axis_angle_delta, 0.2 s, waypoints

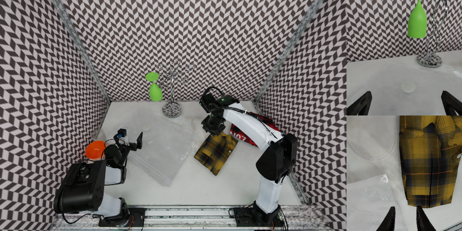R 355 -122 156, 10 -2 -100, -70 -71 -6, 28. L 367 292 143, 97 -22 -7, -22 -98 0, 95. Camera -45 65 796, 63 1 -78, 0 -100 -1

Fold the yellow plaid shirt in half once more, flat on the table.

right position: 0.8 0.5 0.5; rotation: 0.61 -0.77 0.15 3.0; gripper: 2.9
left position: 0.0 0.0 0.0
